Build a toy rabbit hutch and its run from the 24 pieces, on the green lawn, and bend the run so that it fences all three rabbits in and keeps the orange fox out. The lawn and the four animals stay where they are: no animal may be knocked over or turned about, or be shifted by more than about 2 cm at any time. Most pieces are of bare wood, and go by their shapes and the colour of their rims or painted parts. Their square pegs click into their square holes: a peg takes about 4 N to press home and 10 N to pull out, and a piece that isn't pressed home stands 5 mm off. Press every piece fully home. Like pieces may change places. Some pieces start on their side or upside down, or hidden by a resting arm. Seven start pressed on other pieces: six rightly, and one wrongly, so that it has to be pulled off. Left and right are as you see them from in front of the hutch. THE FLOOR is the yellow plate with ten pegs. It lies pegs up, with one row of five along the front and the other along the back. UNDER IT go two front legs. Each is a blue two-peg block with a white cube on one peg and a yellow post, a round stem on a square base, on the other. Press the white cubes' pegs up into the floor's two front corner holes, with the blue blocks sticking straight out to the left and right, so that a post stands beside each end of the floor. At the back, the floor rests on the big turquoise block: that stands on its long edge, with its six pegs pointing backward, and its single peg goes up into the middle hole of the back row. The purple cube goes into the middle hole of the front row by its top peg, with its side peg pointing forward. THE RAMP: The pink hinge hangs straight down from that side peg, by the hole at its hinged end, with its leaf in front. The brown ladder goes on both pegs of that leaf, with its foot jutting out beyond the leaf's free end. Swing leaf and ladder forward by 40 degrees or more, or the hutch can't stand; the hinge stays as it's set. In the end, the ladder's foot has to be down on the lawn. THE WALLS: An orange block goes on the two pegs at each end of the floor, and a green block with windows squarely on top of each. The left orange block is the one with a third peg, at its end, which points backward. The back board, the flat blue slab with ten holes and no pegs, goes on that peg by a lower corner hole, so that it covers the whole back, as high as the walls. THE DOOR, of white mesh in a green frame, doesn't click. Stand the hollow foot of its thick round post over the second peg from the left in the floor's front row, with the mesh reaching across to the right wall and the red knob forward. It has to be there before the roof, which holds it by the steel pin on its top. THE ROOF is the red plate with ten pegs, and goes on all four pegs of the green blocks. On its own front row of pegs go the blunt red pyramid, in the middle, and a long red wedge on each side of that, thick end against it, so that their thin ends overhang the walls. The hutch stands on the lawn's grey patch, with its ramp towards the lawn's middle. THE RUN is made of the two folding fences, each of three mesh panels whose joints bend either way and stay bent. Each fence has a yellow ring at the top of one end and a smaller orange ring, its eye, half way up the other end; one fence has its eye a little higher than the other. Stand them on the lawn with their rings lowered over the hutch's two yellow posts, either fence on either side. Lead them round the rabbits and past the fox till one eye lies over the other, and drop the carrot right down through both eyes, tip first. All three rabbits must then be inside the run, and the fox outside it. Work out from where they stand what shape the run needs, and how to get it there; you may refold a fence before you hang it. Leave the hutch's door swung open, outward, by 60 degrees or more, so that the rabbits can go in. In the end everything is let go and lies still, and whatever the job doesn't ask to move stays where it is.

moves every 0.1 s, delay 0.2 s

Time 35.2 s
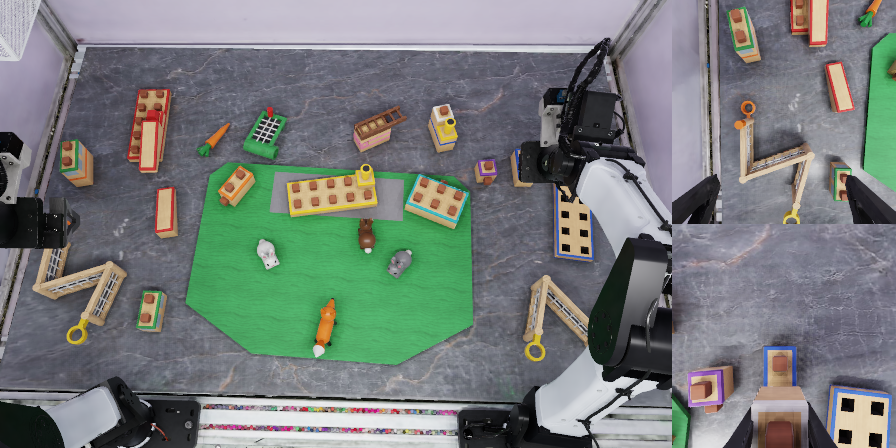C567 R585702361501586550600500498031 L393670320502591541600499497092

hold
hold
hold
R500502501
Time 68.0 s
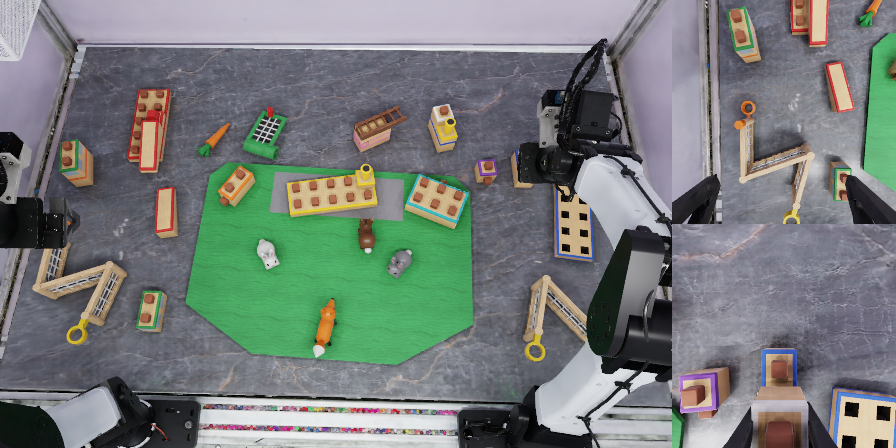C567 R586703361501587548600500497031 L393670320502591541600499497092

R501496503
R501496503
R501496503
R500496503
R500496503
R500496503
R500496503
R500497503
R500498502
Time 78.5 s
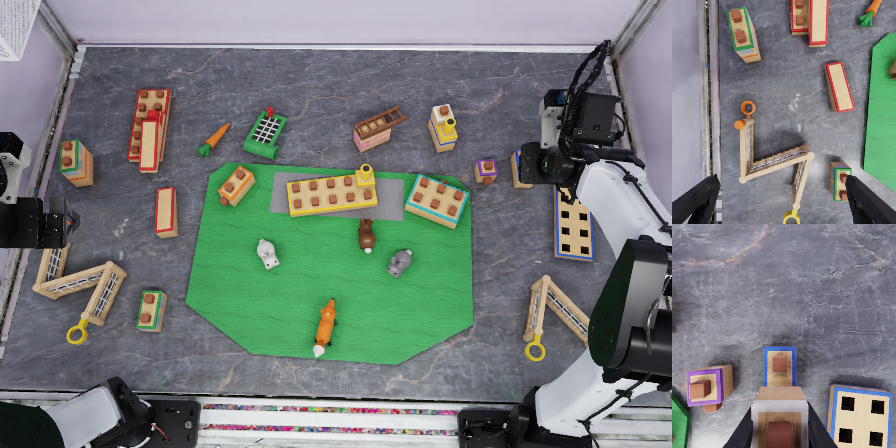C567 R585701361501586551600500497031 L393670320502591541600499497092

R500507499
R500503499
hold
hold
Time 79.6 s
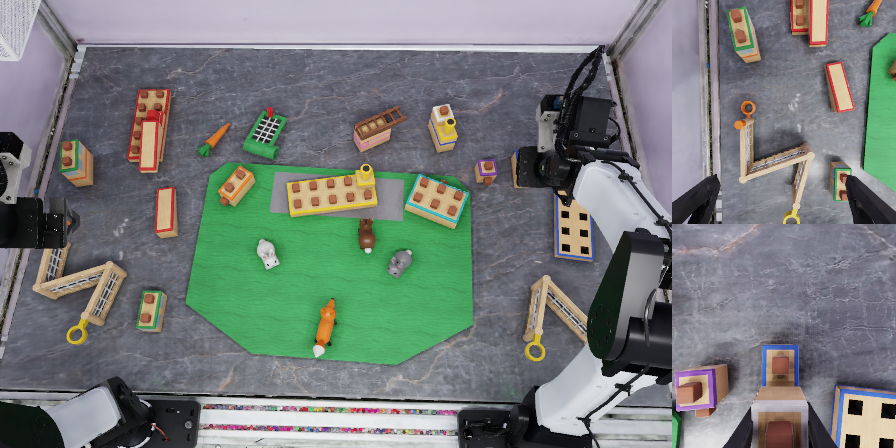C567 R585705360501587549600500497031 L393670320502591541600499497092

R498526481489500500490
R498532476487500501490
R498530476487500501490
R498527477488500501490
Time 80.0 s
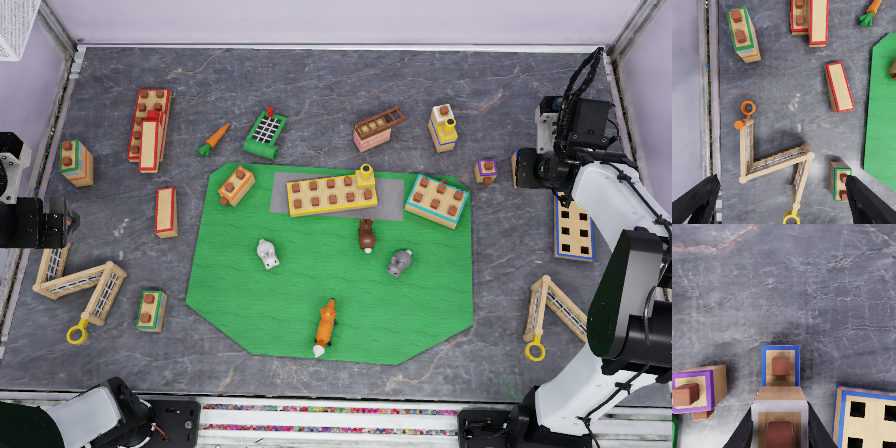C567 R585706360501587549600500497031 L393670320502591541600499497092

R498520484491500500490
R499513491495500500490
R499507496498500500490
R499500501501500500490
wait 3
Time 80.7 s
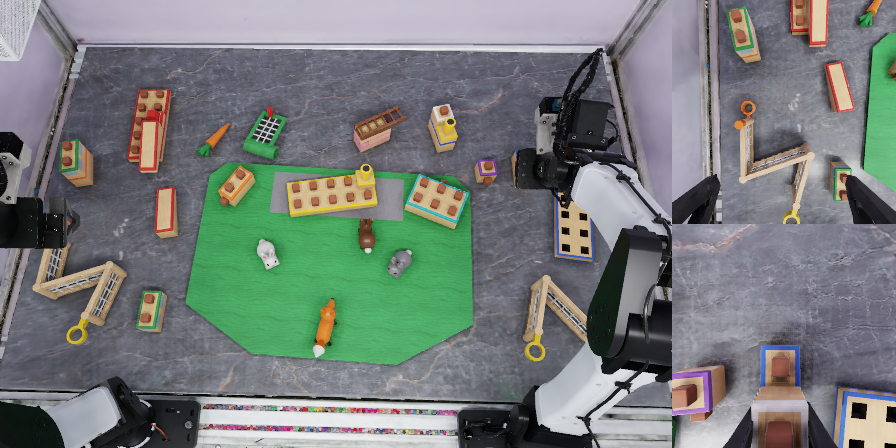C567 R585706360501587549600500497031 L393670320502591541600499497092

hold
R499501500500500500522
R499501500500500500522
R499501500500500500520
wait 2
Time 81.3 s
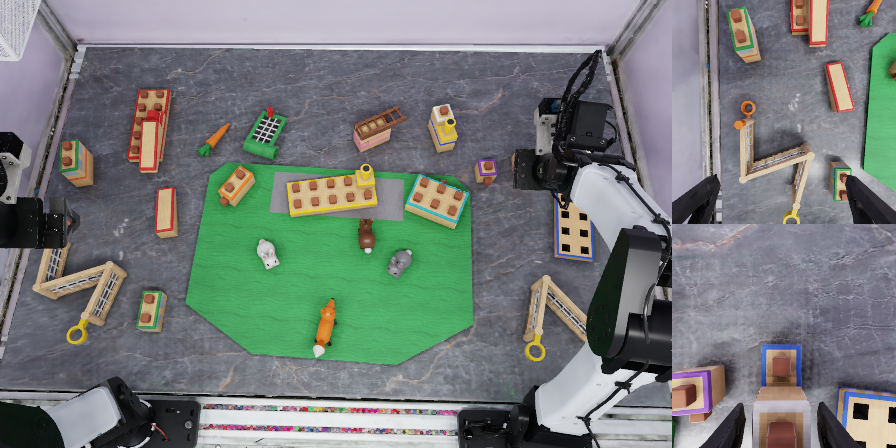C567 R585707360501587549600500497052 L393670320502591541600499497092

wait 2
R500491493498500500500
R500482486496500501500
R500471484496500501500
R500458486
R492449489499499501500
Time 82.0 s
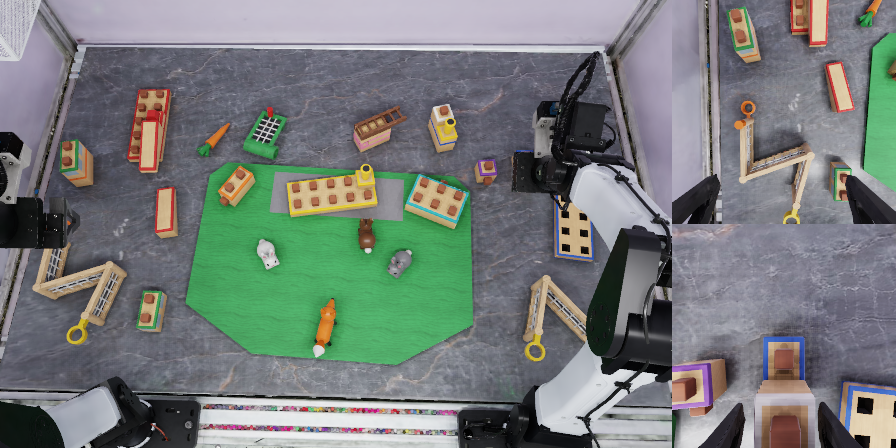C567 R585707358501589546600501497052 L393670320502591541600499497092

R483449488496499501500
R461457486492499503500
R444465484488500504500
R432474483486499503500
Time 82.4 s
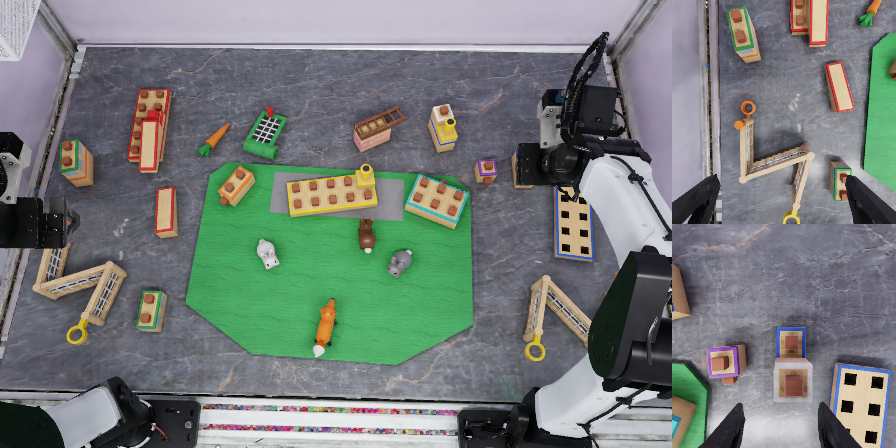C567 R580694357499590544600502499052 L393670320502591541600499497092

R430482483485500502500
R432495483484500500496
R434503481482500498500
R435505482483499496500
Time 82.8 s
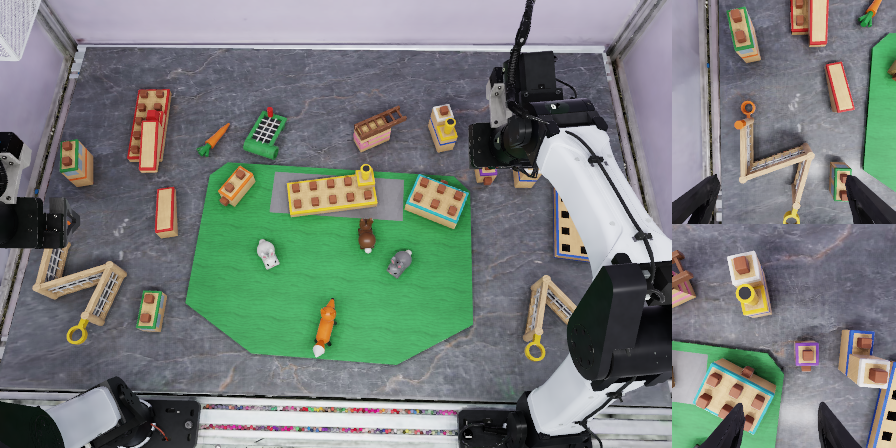C567 R554686357493593535600506505051 L393670320502591541600499497092

R435503484485499494500
R438504489489498494500
R441506494492498494500
R453510496494499495500
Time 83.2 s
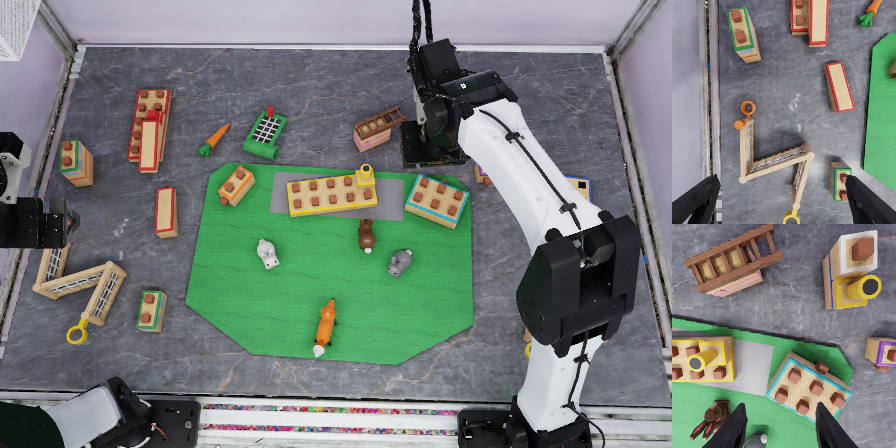C567 R527688356493597523599505511049 L393670320502591541600499497092

R463512498495500495500
R483516496495501495500
R496518497496502496500
R506512496497502496500
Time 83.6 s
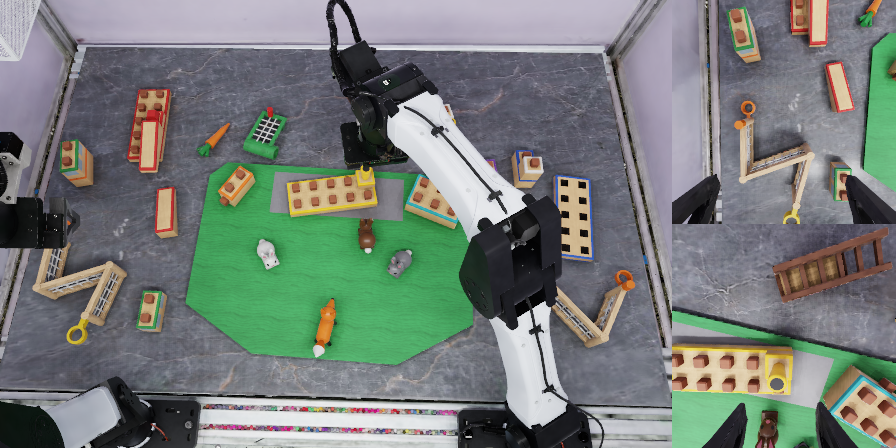C567 R510693358494598520599503515049 L393670320502591541600499497092

R507507497498502497500
R507504499499501497500
R507504499
R507504499
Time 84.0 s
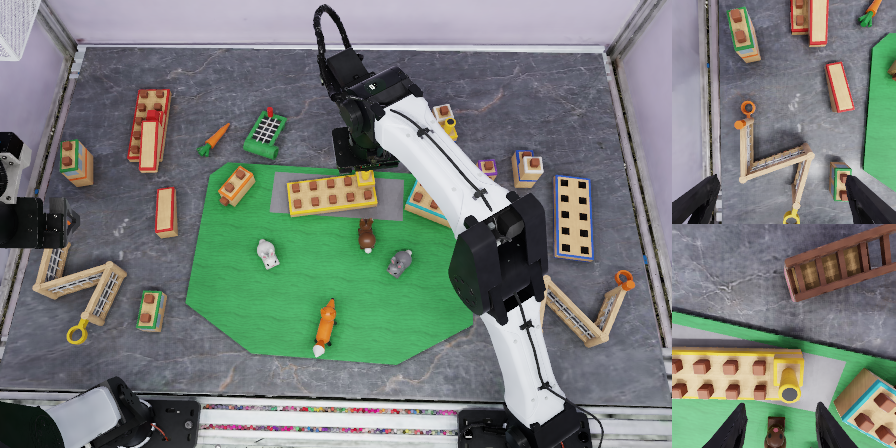C567 R510695357495598518599502514049 L393670320502591541600499497092

R507504499
R506503498
R504502498
R503502498
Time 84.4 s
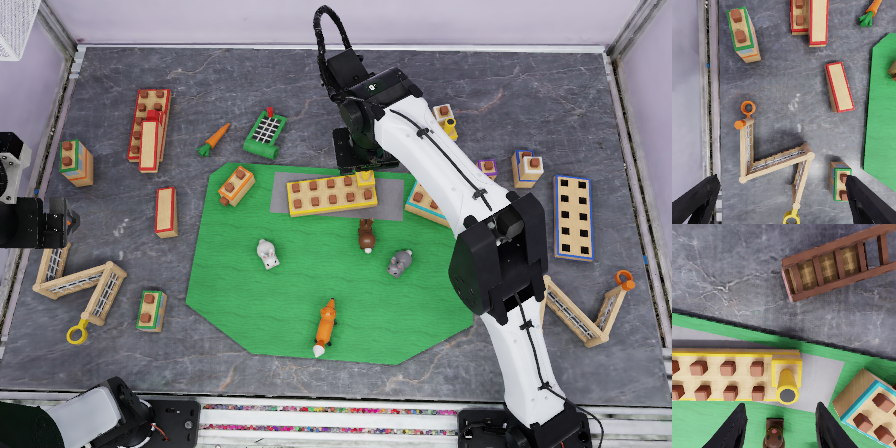C567 R510695357496598518599501514049 L393670320502591541600499497092

R502501498
R502501498
R501501498
hold
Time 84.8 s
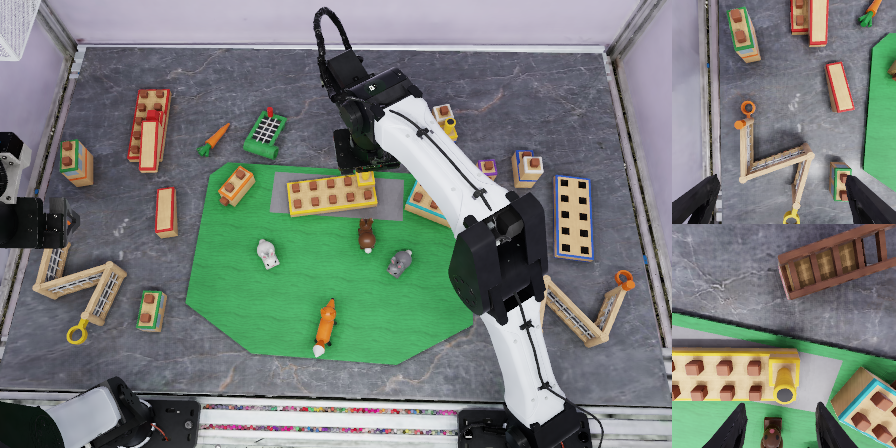C567 R511696357497598518599500514049 L393670320502591541600499497092

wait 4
R500505503501501501500
R499510506
R500517506
R499520508502501501500
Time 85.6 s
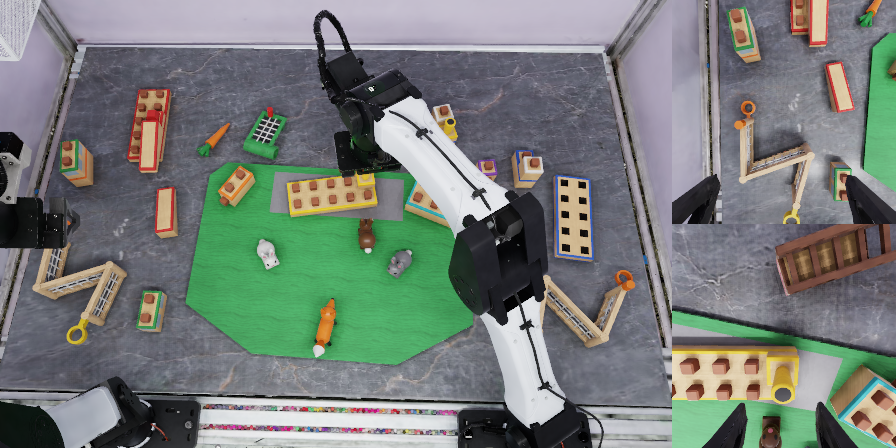C567 R511697356498599516599499514049 L393670320502591541600499497092

R499518507
R497512510503501502500
R497505510504501503500
R498501509503501503500
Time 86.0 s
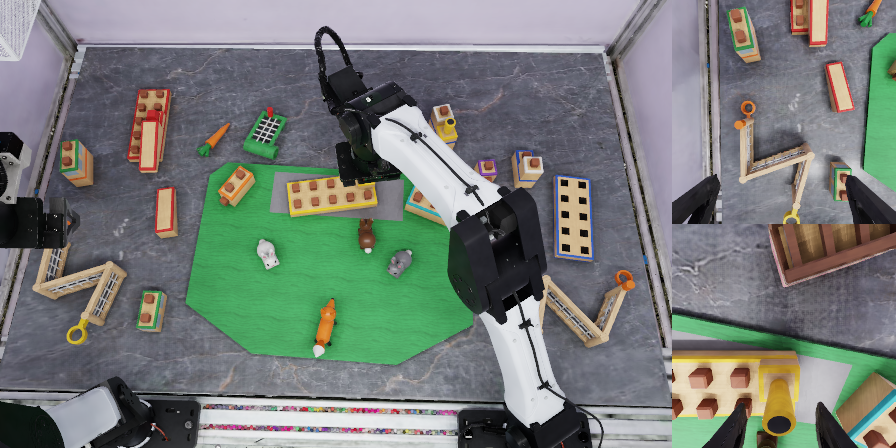C567 R512704355500599514599499514049 L393670320502591541600499497092

R499499508503501502500
R498497508503501502500
R498497507503501502500
R498497506502501502500
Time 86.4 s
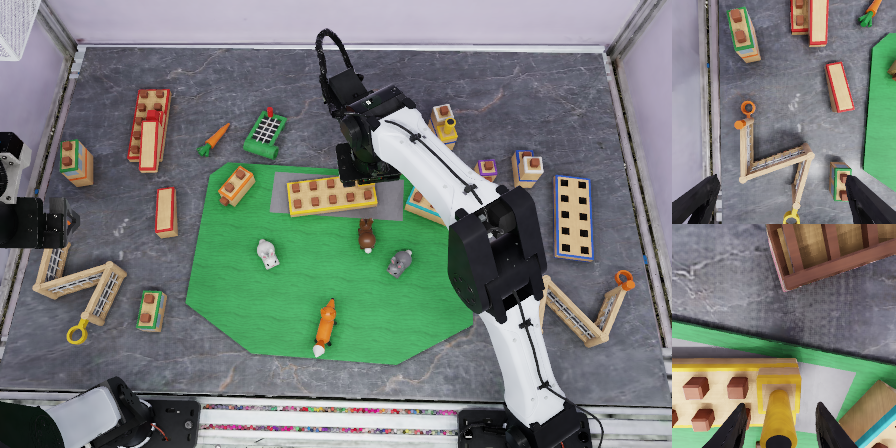C567 R512705356499599515599499513049 L393670320502591541600499497092

R498497505
R499497504
R498497503
R498497502
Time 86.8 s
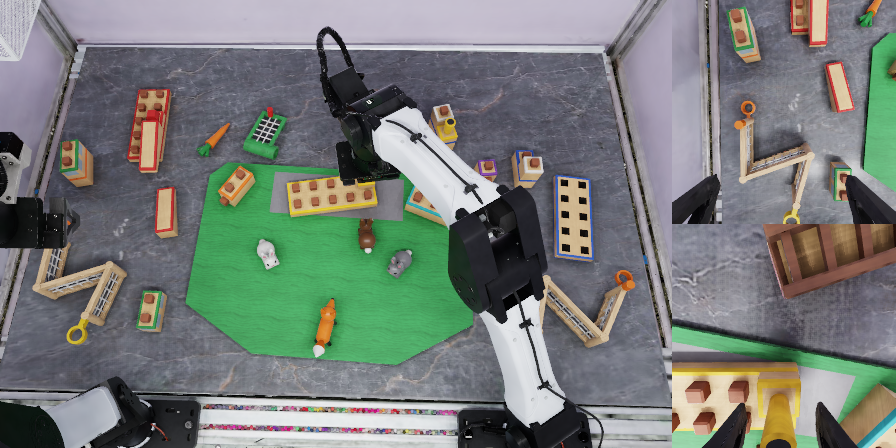C567 R512705357499599516599499513049 L393670320502591541600499497092

R497497502
R498498502
R498498501
hold
hold
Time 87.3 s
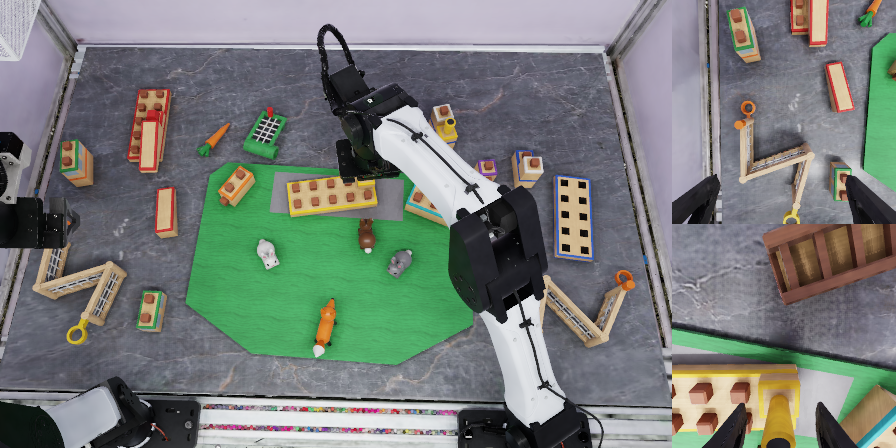C567 R511704358498598517599500512049 L393670320502591541600499497092

hold
R499501499500499500460
R499501499500499500460
R500500499500499500470
R500500499500499500484
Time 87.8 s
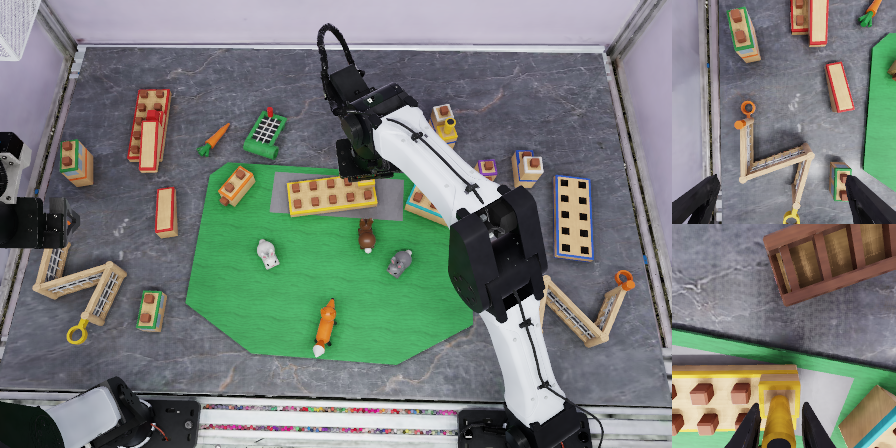C567 R511705358498598517599500512023 L393670320502591541600499497092

R500500499500499500484
R500500499500500500484
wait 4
R499488500 L521493499511512498500
R499476500500500501490 L542486498521525496500
R478456514510501518490 L567476491534540495500
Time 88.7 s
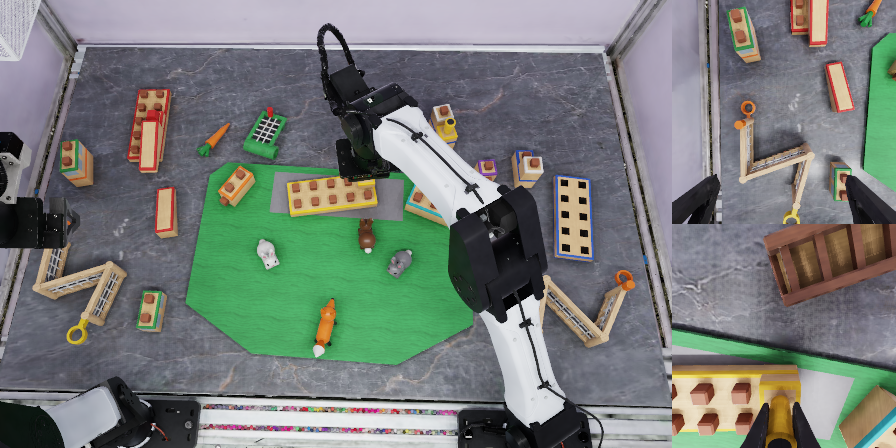C567 R511705358498598517599500512017 L394670320503591541600499496092

R457441527519502534490 L582465488543550494500
R444419530528500550490 L583463485546552495500
R438393533537499562490 L579465483545551495500
R446379519540495566490 L573469482542547495500
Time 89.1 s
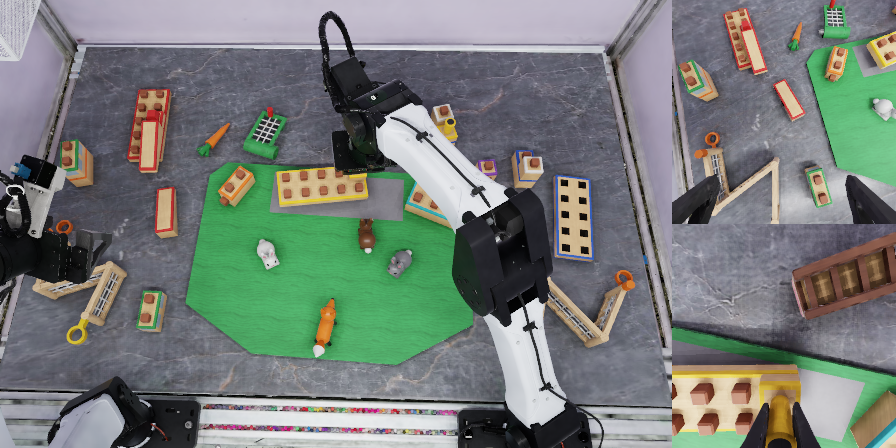C567 R504698360480595526598517512017 L415664313529572563590501457092

R454374506542491566490 L570472480539544494500
R469381480540484561490 L567470483542544497495
R481387461540480557490 L565468486545545500495
R495400439537477550490 L565460488551545502500
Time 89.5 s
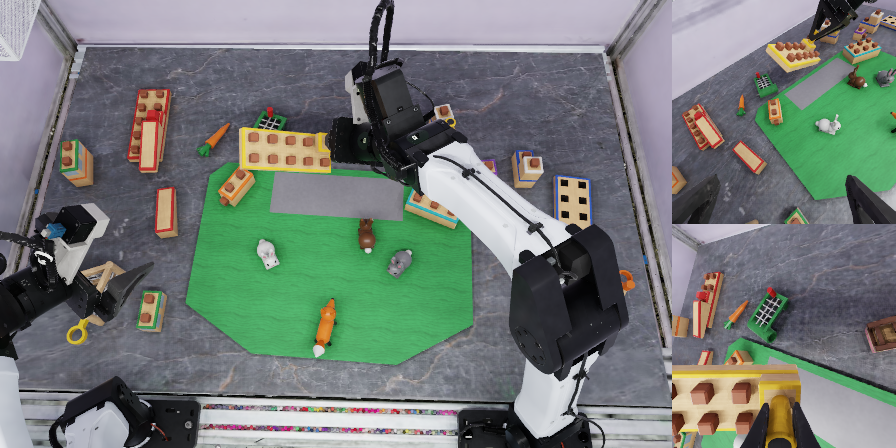C567 R495679360441565548580555524017 L432658308557549566569516430091

R506409426535476545490 L564454489556544502500
R513417418533475538490 L566451482559544499500
R518424414532476533490 L566448475560544496500
R521433415530477527490 L563460471547543493500
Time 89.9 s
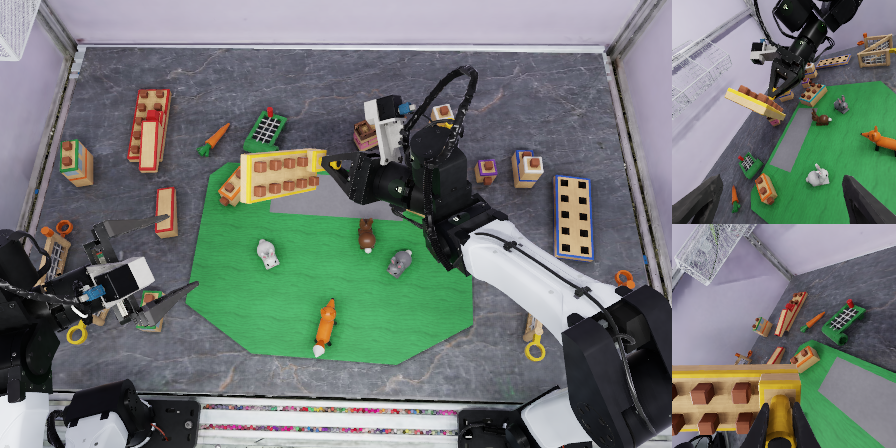C567 R496665338412519544542574552017 L456650301588518544527557422088

R523442415527479523490 L561473469536542492500
R524450423524482518490 L552489476522536494500
R524457429521484515490 L542500483512528496500
R521462441519487512490 L535498490510516497500
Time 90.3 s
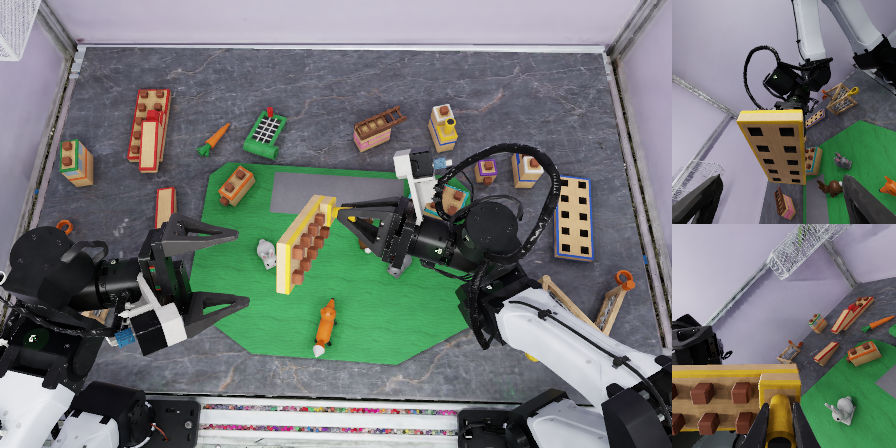C567 R501655315404496529518569571017 L475643293600502506502579439088

R519468450517490510490 L533493495510508497500
R512476469512494507490 L532487494511503496500
R507483484508497505490 L533486495509502496500
R504488494504499503490 L522489499506499497500
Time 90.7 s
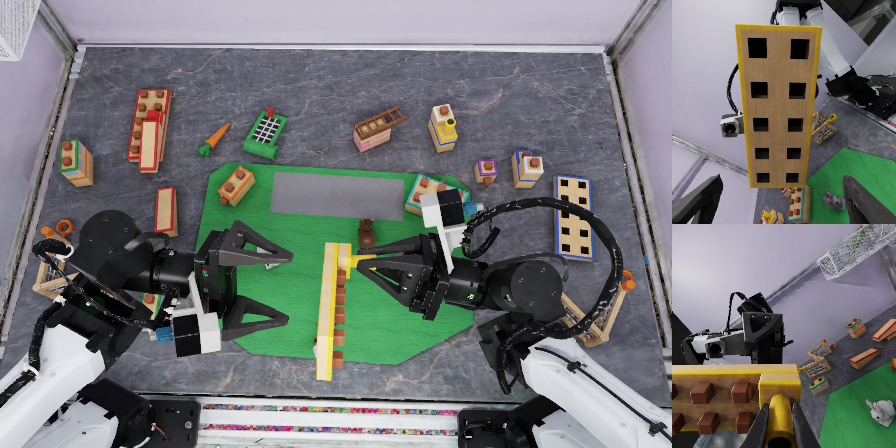C567 R506647297402483514502557582017 L487646288599501484490581442088

R503491498503500503490 L512491505505497498500
R503491499502501503490 L504491507504496498500
R503491499502501503490 L502491506504497498500
R502493499 L501492505503497498500
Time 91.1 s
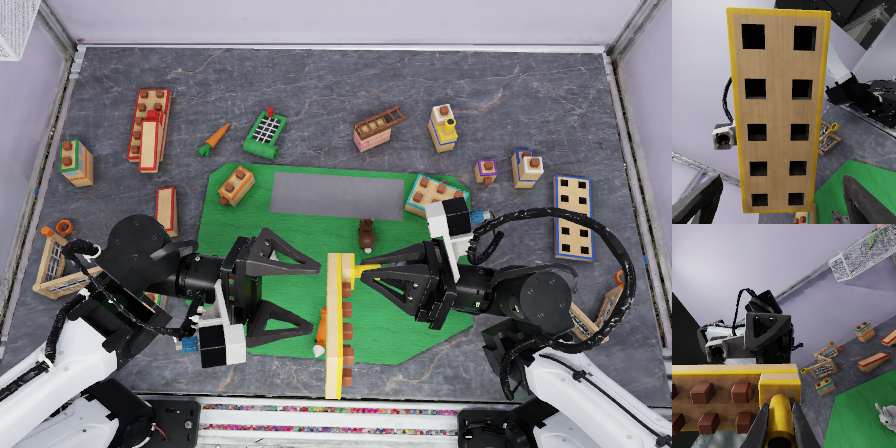C567 R507645294403481511499554584017 L494645285598500481489583445088

R502494500 L501493505503498498500
R502496500 L501494504503498498500
R501497501 L501495502
L500498501
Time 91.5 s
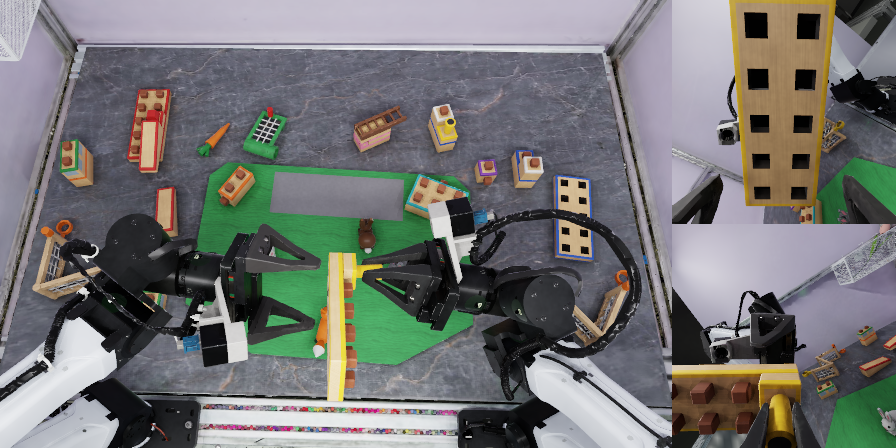C567 R507644294403479511498553585017 L494644286598499483491584447088

hold
hold
hold
hold
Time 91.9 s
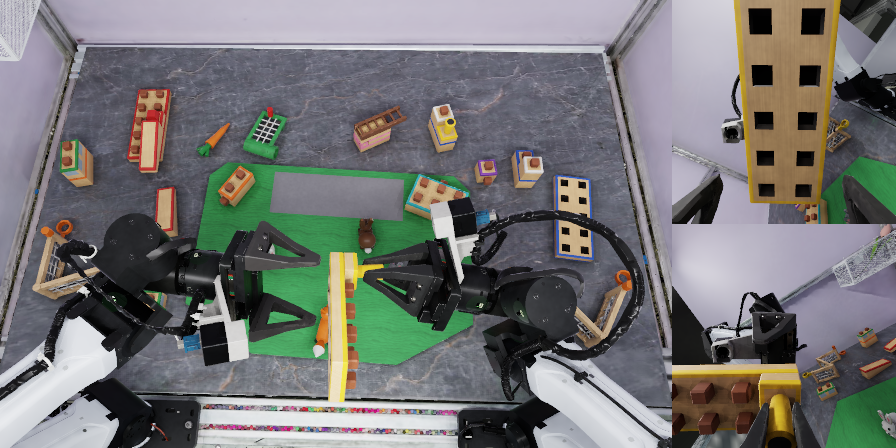C567 R507643294403478511498552585017 L494643287599499483492585448088

hold
hold
hold
hold
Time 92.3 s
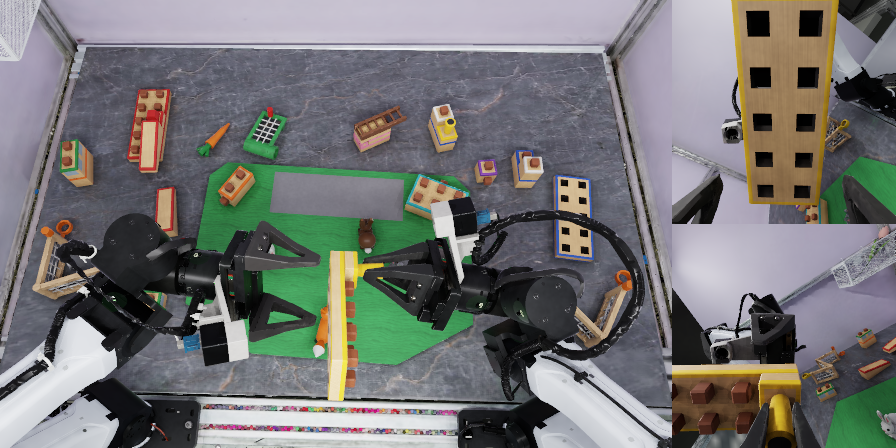C567 R507643294403478511498553585017 L494643287599499483492585448088

L506500500500499501500
L512499501500498501500
L519499498
L523502497499500501500
L520504498
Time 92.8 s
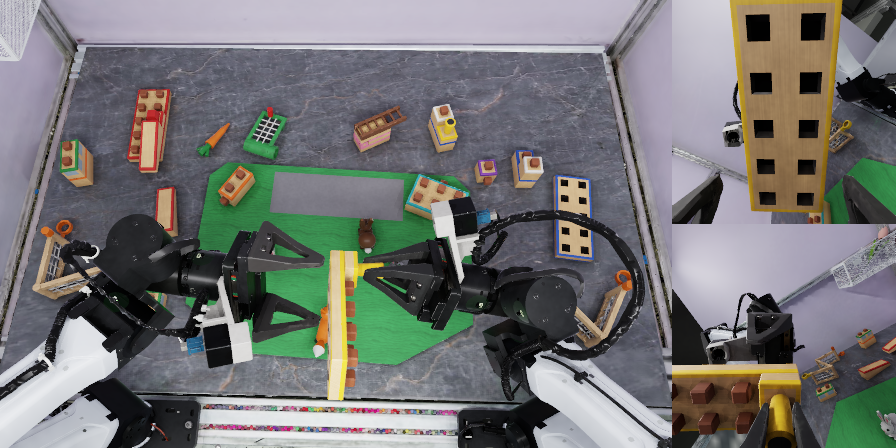C567 R507643294403478511498553585017 L497642286599498483493586449088

L516503501
L509500502
L504498502
L502498502
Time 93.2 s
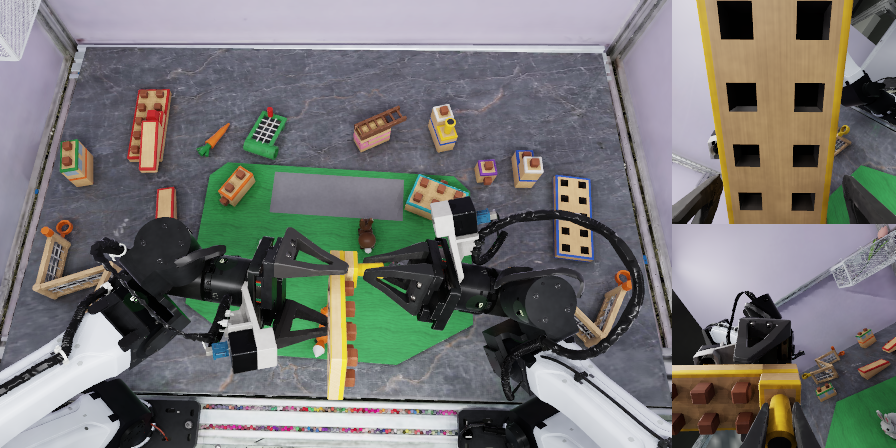C567 R507643294403478512498553585017 L502643284598500482491585447088

L502498501
L501498501
L501499501
hold
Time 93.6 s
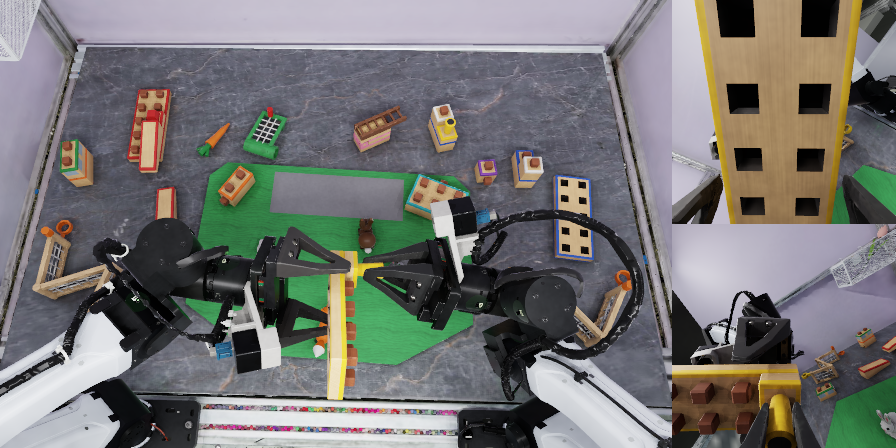C567 R507644294403478512498553585017 L502643285599500484492585448088

hold
L501500500500500500460
L501499499500500500460
L500500499500500500460
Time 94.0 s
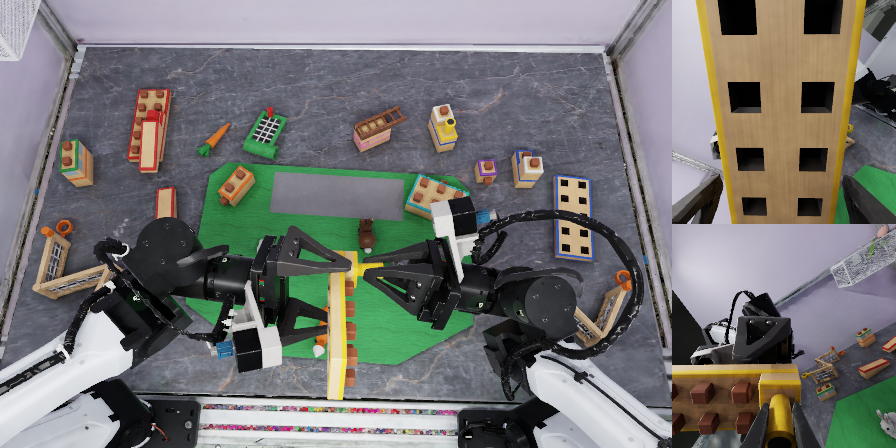C567 R507644294403478512498553585017 L503643285599499484492585448068

L500499500500500500460
L500499500500500500460
L500499500500500500460
hold
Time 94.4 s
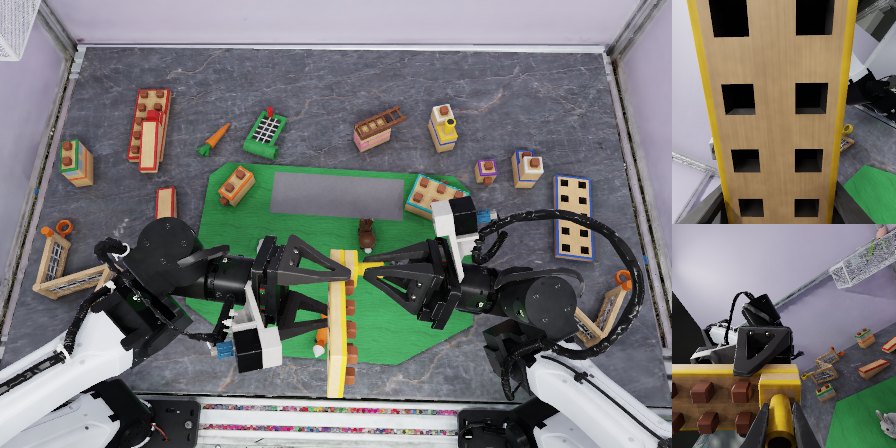C567 R507643295403478512499553585017 L503643285599500483492585448063

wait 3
R502499502501501500490 L498497502501499499490
R504498505501503501490 L496494504502497498490
R506497508501505502490 L494492506503496497490
R508496510501507502490 L492489508504495497490
R508496510501507502490 L493489506504496497490
R508496510501507502490 L493489506504496497490
R508497510501507502490 L493490506504496497490
R507497510501507502490 L493491506504496497490
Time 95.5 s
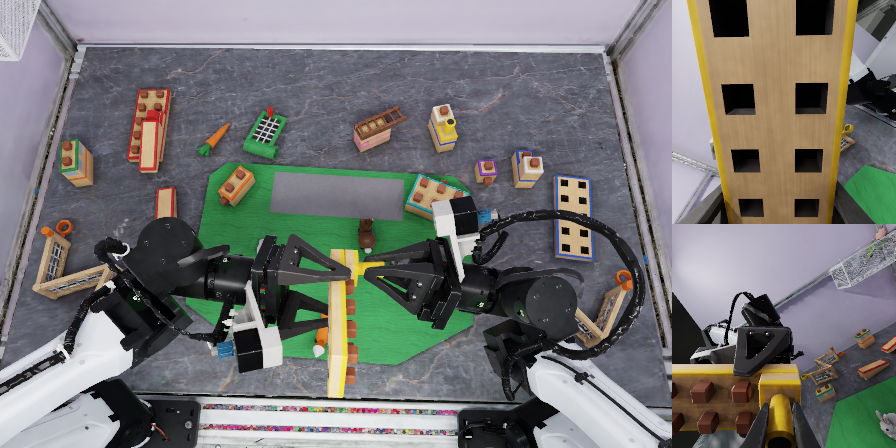C567 R508643295403478512499553585017 L503643285599500484492585448063

R507497510501506502490 L493490506504496497490
R507497510501506502490 L493491506504496497490
R507498510501506502490 L493491506504496497490
R507497510501506502490 L493490506504496497490
R507497510501506502490 L493491506504496497490
R507497510501506502490 L493490506504496497490
R507497509501506502490 L493491506504496497490
R507497509501506502490 L493490506504496497490
R507497510501506502490 L493490505504496497490
R508495512501508503490 L492488507505495496490
R509493514501509504490 L492486509506494495490
R508494510501507503490 L492486505506496495490
R507495506502505502490 L492487501506499496490
R506498504502503501490 L492489499504500496490
R505500502501502501490 L493492497503501497490
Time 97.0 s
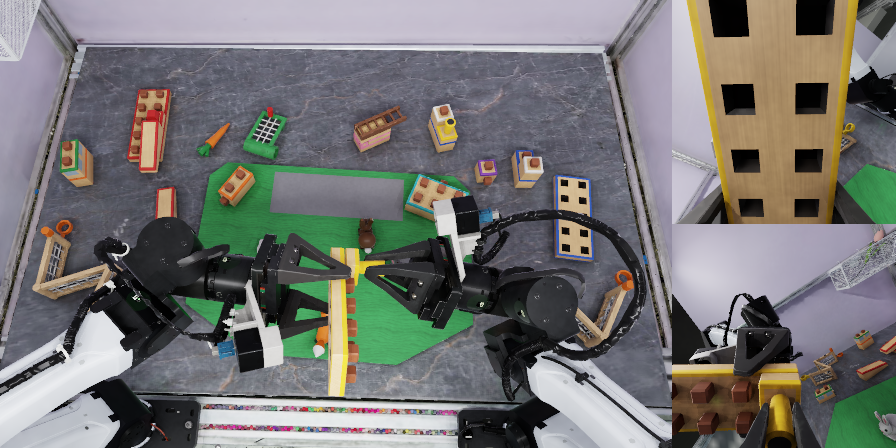C567 R508643295403478513499553585017 L503643285599499484492585449063

R505501503 L493494500502500498490
R505502505500503500490 L493496503501498499490
R506501509500506501490 L493495507501495498490
R507500513500508501490 L493495511501493498490
R508498515500509502490 L493492512503492497490
